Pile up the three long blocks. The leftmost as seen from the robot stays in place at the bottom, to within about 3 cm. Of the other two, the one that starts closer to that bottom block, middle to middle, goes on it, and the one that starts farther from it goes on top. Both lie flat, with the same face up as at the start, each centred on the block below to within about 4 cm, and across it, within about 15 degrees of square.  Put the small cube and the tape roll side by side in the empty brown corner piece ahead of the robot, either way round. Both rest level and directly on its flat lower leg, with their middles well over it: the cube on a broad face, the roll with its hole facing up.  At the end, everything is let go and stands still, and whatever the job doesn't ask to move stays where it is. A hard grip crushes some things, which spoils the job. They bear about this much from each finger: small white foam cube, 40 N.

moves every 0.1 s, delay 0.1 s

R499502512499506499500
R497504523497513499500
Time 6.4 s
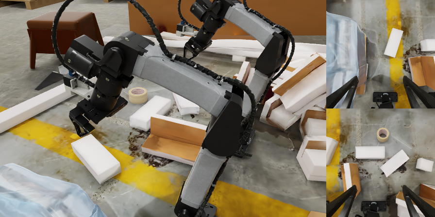C533 R527594494458587526552500585093 L453597378458587526550498587093

R497509546495525498500
R497511563495534499500
R501515576495542499500
R504518582496546500500
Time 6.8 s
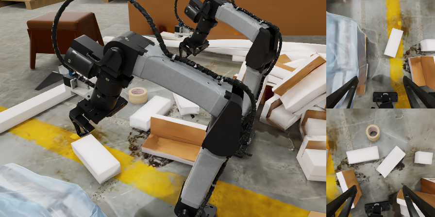C533 R526600508468591528570502571093 L453597378458587526550498587093

R510521583498548500500
R515523582500548501500
R521527578502548501500
R525529576503547500500
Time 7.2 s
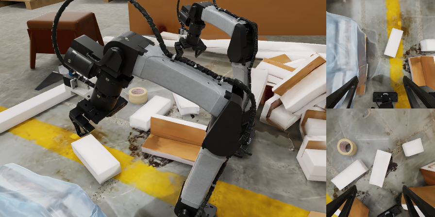C533 R528610533487593533595502532093 L453597378458587526550498587093

R530533573504547500500
R534536571505546499500
R539540566506545499500
R543542563506545498500
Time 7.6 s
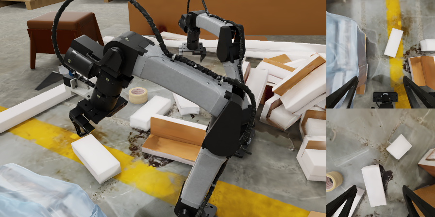C533 R537623556505594535599499488093 L453597378458587526550498587093

R546544557508544498500
R549546554509543497500
R548546543508539497500
R545542539509535496500
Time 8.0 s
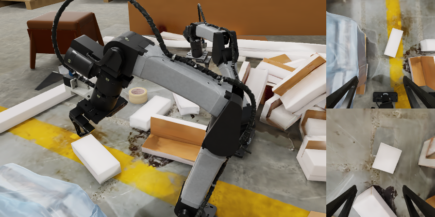C533 R551640573522592532586497448093 L453597378458587526550498587093

R534532527508526497500
R523523519507519497500
R512510512506511498500
R508505508505507497500
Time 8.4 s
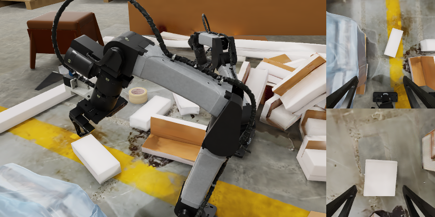C533 R561651580531590529570499429093 L453597378458587526550498587093

R505503505503504497500
R505504502501503497500
R505505500500503497500
R505505500500503497500
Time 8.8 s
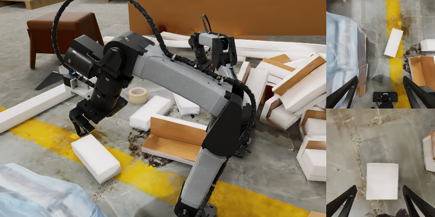C533 R562651582532589531568501427093 L453597378458587526550498587093

R504505500499502498500
R503505500
R502504499
R500499500
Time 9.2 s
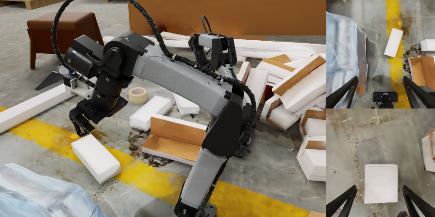C533 R563653582535589530567499425093 L453597378458587526550498587093

R500495500
R500495500
R500497500
R500498499
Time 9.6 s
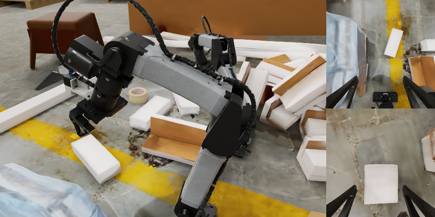C533 R563653582535589530566499425093 L453597378458587526550498587093

hold
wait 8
R501503500
R502506499
R501509499
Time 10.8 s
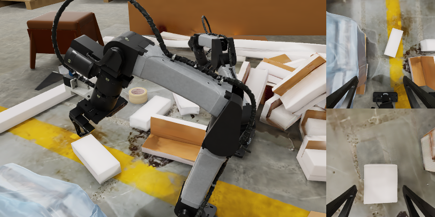C533 R563653582535589530566499425093 L453597378458587526550498587093

R500509500
R500502503
R499499503503500501500
R500497502
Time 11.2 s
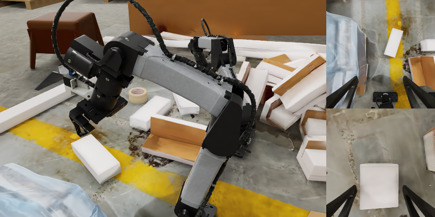C533 R563657581535589528566497425093 L453597378458587526550498587093

R500497501
R500495501
R500495501
R500494501
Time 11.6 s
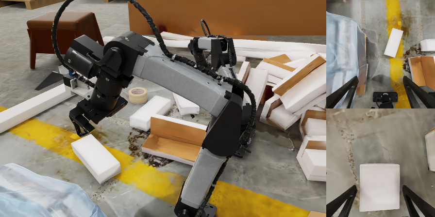C533 R563658581535589528566498425093 L453597378458587526550498587093

R500493502
R500493502
R500496501
hold
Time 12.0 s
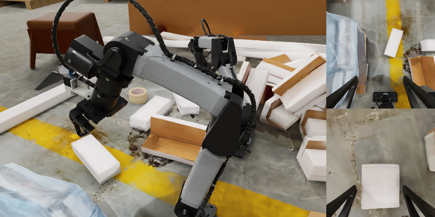C533 R563656581535589530566499425093 L453597378458587526550498587093

hold
R500502499
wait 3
R501502500
R502502500
R502513500
R501524500
R500521500
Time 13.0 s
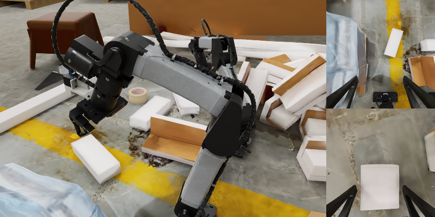C533 R564658581535589530566499425093 L453597378458587526550498587093

R499511503
R498501506
R498500505
R499500503
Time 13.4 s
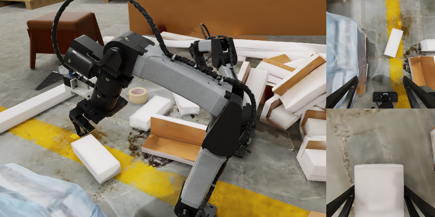C533 R564662581535589529566499425093 L453597378458587526550498587093

hold
hold
hold
R499500501500499500495
R499500500500499500495
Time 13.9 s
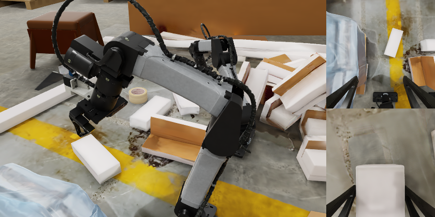C533 R564662581535589530566499425092 L453597378458587526550498587093

R500500500500499500494
R500501500500500500494
R500501500500500500494
R500501499500500500494
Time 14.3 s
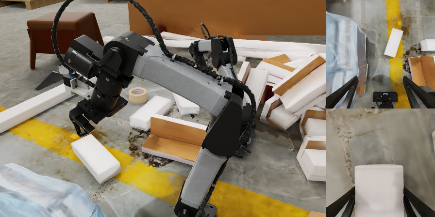C533 R564662581535589531566500425085 L453597378458587526550498587093

R500501499500500500494
R500501499499500500495
R500500499499500500507
R498490499
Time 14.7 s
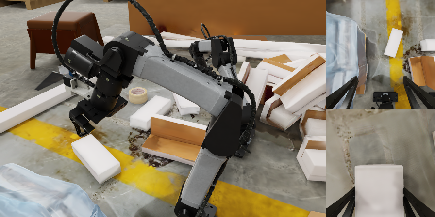C533 R564662581535589531566500425083 L453597378458587526550498587093

R496480498499498500500
R478469496499490501500
R460463494499482502500
R438458486498472504500
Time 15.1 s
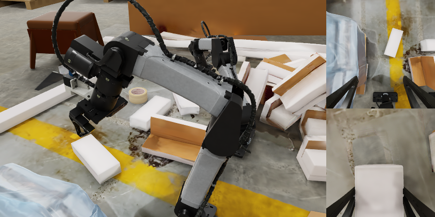C533 R562658581534589531569499427083 L453597378458587526550498587093

R420452481498465505500
R413453474498460505500
R415456471498458505500
R420462464497458505500
